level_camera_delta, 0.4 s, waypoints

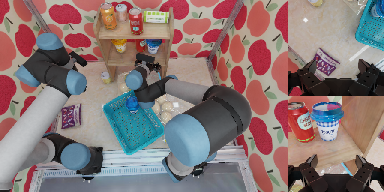R 30 704 600, 29 52 80, 94 0 -34, 79. L -350 668 419, -2 100 -2, 78 1 -63, 85. Camera 967, -1 88 47, 100 1 0

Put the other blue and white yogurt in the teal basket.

R521513631500477500495
